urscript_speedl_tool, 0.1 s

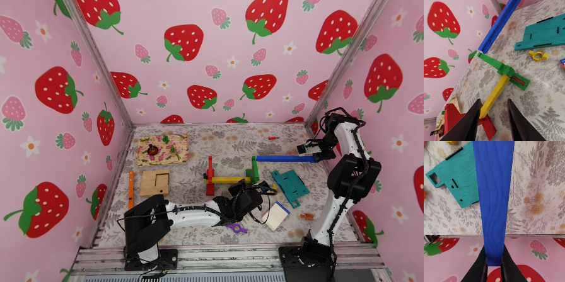R 498 750 497, -1 100 -2, 0 2 100, 19. L 143 739 355, 34 49 80, 54 60 -59, 44. Camera 893, 0 78 63, 100 0 0

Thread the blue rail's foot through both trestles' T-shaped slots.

speedl(in_tool([0.023, -0.002, 0.002, -0.01, 0.01, 0.03]), a=5) # right
rq_move(255) # right
speedl(in_tool([0.000, 0.000, 0.000, 0.00, 0.00, 0.00]), a=5) # left
rq_move(135) # left
